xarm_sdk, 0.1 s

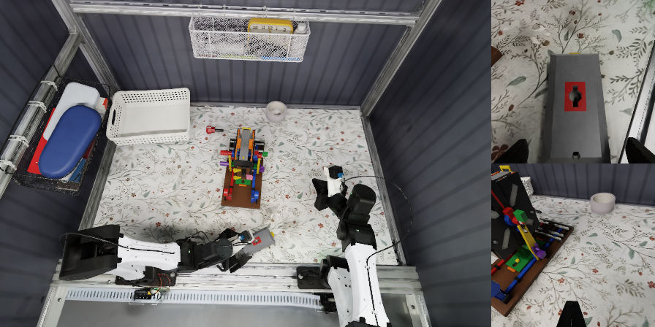R 276 -254 184, 82 44 -38, 42 -90 -13, 0. L 90 -18 46, 33 -68 -66, -90 -44 0, 81. Camera -100 -15 981, 48 -1 -88, 2 -100 2
right.set_servo_cartesian([275.8, -254.5, 184.2, -160.8, -66.6, 7.3])
right.set_gripper_position(0)
left.set_servo_cartesian([89.8, -17.6, 45.7, 179.7, -48.9, -63.4])
left.set_gripper_position(752)

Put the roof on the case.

right.set_servo_cartesian([273.5, -253.0, 190.7, -167.5, -71.7, 16.9])
left.set_servo_cartesian([92.7, -21.8, 50.2, 179.9, -49.7, -62.7])
left.set_gripper_position(756)
